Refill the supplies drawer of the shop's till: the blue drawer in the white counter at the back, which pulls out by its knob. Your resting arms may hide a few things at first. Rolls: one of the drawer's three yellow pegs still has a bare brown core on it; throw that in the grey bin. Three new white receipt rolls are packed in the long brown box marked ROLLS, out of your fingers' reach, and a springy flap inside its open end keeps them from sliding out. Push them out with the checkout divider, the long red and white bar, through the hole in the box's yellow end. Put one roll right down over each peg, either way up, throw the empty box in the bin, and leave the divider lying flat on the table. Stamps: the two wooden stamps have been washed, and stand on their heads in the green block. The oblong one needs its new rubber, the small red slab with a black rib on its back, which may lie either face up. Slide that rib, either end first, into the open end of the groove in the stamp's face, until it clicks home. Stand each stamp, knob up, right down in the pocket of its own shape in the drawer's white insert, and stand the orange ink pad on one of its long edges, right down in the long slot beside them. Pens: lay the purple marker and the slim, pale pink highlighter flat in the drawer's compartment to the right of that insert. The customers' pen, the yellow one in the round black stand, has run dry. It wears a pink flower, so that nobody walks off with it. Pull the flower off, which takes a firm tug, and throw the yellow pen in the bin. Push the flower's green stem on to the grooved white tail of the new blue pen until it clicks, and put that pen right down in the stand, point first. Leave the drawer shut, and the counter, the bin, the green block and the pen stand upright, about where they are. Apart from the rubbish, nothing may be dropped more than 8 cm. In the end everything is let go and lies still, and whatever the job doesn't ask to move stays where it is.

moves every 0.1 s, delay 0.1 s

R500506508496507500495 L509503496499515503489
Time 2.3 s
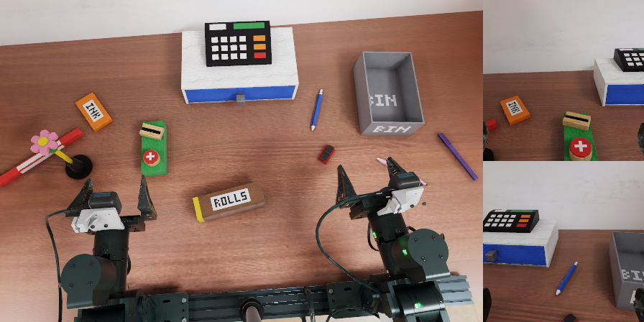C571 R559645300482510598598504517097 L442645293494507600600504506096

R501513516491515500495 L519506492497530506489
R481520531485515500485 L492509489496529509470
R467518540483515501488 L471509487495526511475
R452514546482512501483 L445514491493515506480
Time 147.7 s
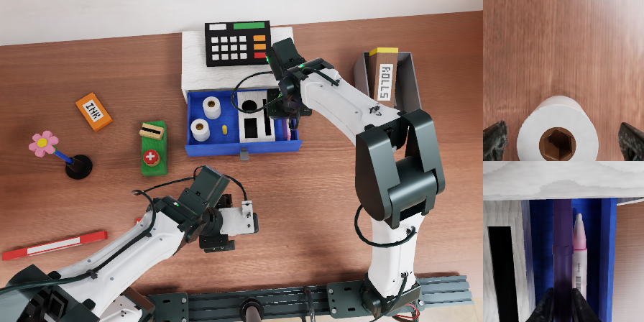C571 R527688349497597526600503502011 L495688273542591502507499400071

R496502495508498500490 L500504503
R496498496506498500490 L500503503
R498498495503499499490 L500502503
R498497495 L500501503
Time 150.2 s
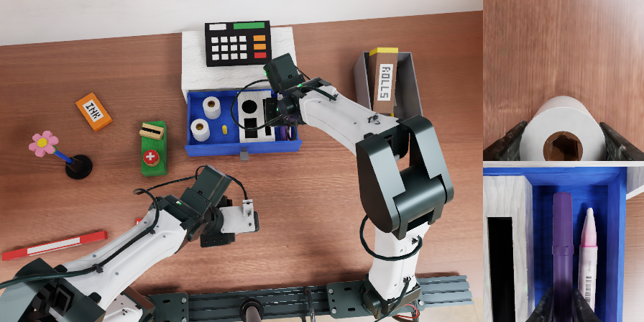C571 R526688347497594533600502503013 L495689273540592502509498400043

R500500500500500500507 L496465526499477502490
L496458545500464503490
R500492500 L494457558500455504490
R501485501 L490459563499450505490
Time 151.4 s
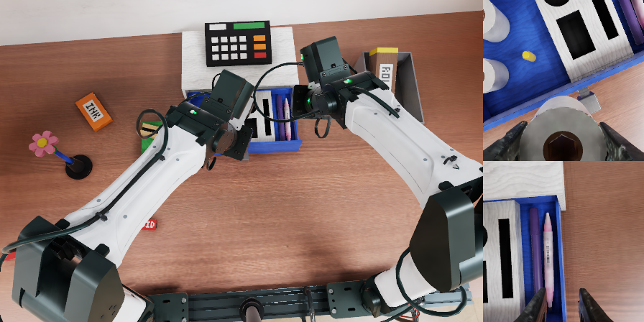C571 R540662341494590544600508496021 L496662324511592537596499474043

R501506498498497502500 L486520548503463500490
R499508498497497501500 L485529536502474501490
R500506500498498501500 L484533522501485502490
R500505500498498501500 L484532514501492502490
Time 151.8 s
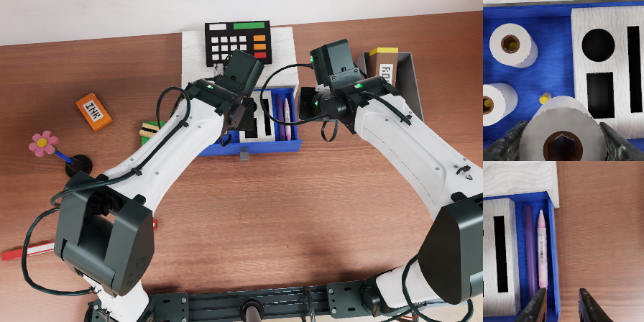C571 R540662340493590544600509497021 L495668337502591542600497501043

R500505500 L484525507500495503490
R500505500 L483527499498496504490
R500505500 L484525497497497505490
R500505500 L485523496496497505490
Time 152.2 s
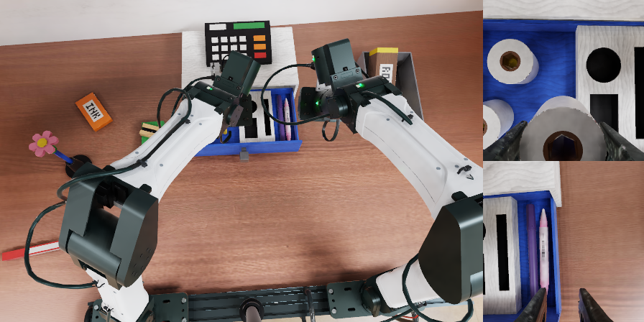C571 R540662340492590543600510499021 L495670340503589545600495503043

R501505500 L486520497496497504490
R501505500 L486520497496497504490
R500504500 L486520497496497504490
R500502500 L487520497496498504490
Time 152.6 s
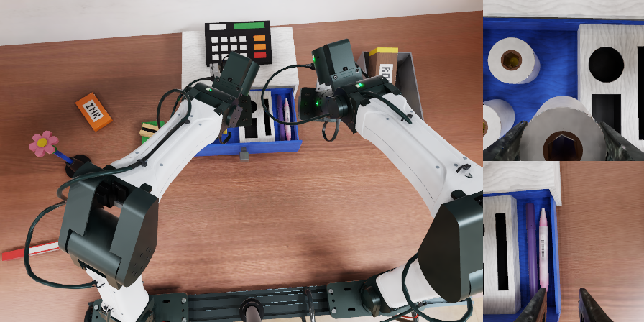C571 R540663340492590543600510499021 L494671340502589545600496504043

L489517497497498504490
L493510498498499503490
L497503499
hold
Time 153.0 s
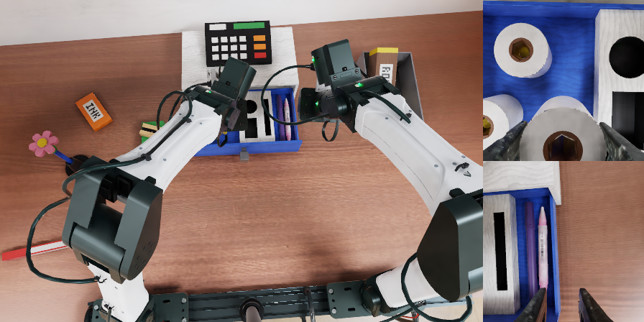C571 R540663340492590542600510499021 L491675339498591542600499506043

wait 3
L500500499
L500501498
L500501498
L500501498
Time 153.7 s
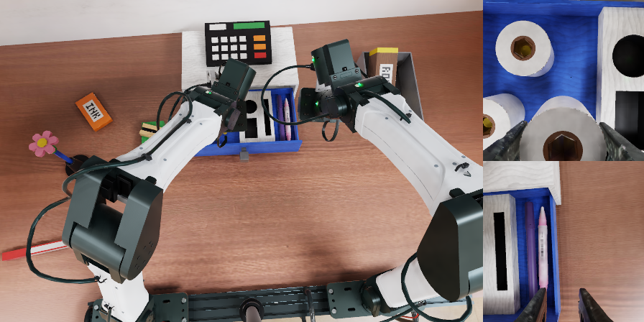C571 R540663340492590542600510499021 L491676338498591541600500506043

L501499499
L501497499
L501496500
L502496500
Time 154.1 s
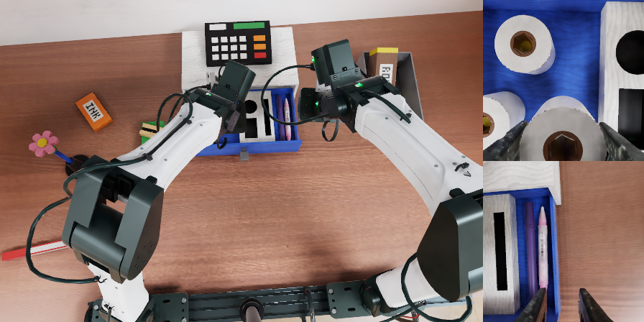C571 R540663340492590542600510499021 L491677338498591541600500506043

L502496500
L501496500
L501496500
L501496500
L502496500
L502496500
L501496501
L500496501
L500496501
L501496501
L501496501
L500496501
L500496501
L501497501
L501498500
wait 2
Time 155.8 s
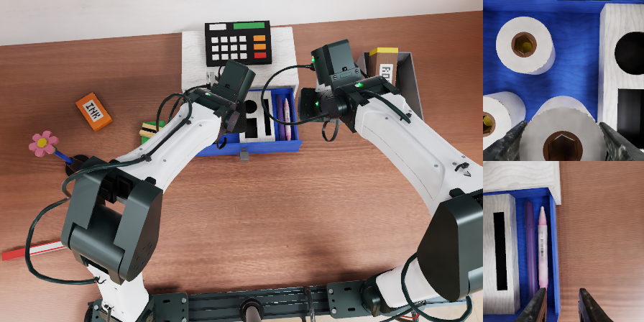C571 R540663340492590542600509499021 L491676338498591542600500506043

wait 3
L499502500
L499504500499500501490
L499509498497500501490
L499514497496500502490
L499518496495500502490
L498523495494500503490
L497527494493500503490
L497532494492500504490
L497536493491500504490
L497537492491500504490
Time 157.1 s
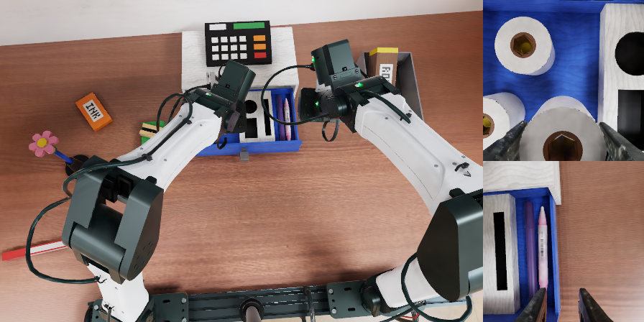C571 R540663340492590542600509499021 L491679338497591540600501506043

L497532494492500503490
L497528496493499502490
L499526499495499501490
L501525502496499500490
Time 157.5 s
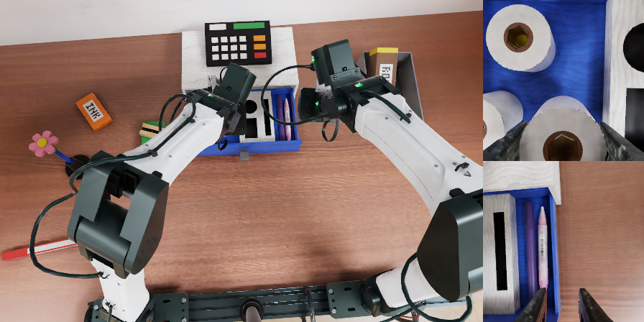C571 R540663340492590542600509499021 L491681338496592539600501506043

L501523501496499500490
L500522500496499500490
L500521500496499500490
L500521500496499500490
L500521500496499500490
L500521500496499500490
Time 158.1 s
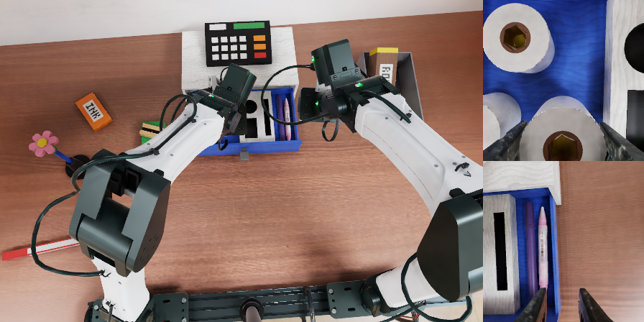C571 R540663340492590542600510499021 L491682338496592539600502506043

L500518500497499500490
L500510500
L501503499
hold
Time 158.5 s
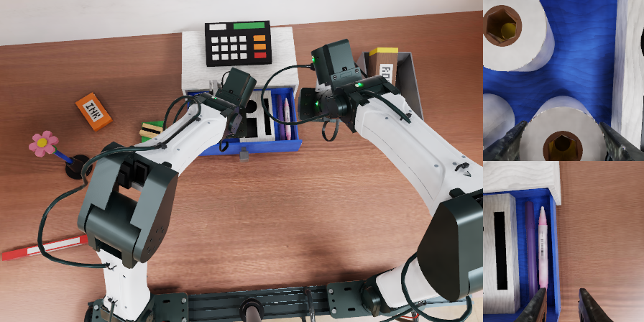C571 R540663340492590542600510499021 L491687338495593537600502507043

hold
R510499507501498499506
R520497514502496497506
R540494527505495495519 L501500500499500499514
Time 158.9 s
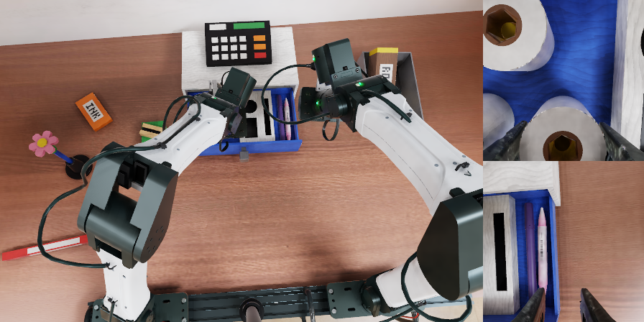C571 R542663342493590543600509499026 L491687338496593537600502507043

R554491537507495495516 L501499500499500500511
R561489543508495495522 L501493500500501499510
R562489544508495495515 L500486500502501500500
R560489544508495495522 L500472501504501499500
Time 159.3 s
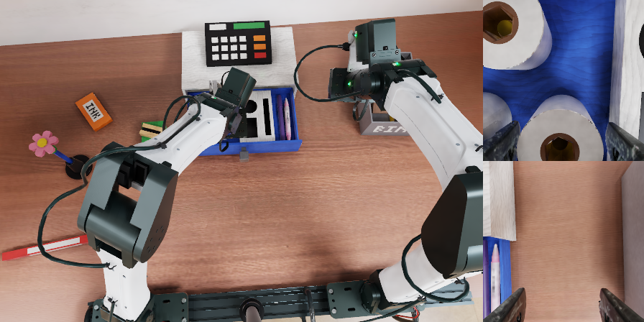C571 R560660354497587548600505497053 L491687338497593536600501507054

R560489544508495495516 L500458501506502498500
R558489542508497495508 L495447499508500496500
R557489541508498495500 L490440498509498493500
R539493529506498497500 L467452486502491492500
